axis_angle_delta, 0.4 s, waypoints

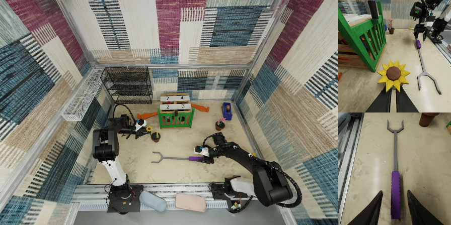R 186 -146 55, 4 69 -72, 100 -7 -1, 50. L 343 184 125, 8 -93 -36, -100 -9 1, 6. Camera -124 30 897, 64 1 -77, -1 -100 -2

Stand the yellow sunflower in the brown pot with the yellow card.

right position: 0.0 0.0 0.0; gripper: 5.0
left position: 0.4 -1.9 -0.2; rotation: -0.13 -0.94 0.30 3.6; gripper: 0.0
